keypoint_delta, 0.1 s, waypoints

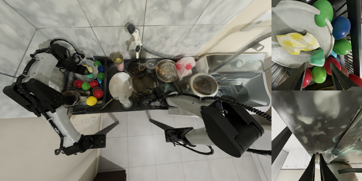R 254 647 65, 34 94 -2, 4 1 100, 11. L -395 572 312, 22 97 14, 94 -17 -30, 62. Camera 666, 3 96 27, 100 -3 0

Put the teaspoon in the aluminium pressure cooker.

R500500499497502511496502489 L500504501505498496496501496
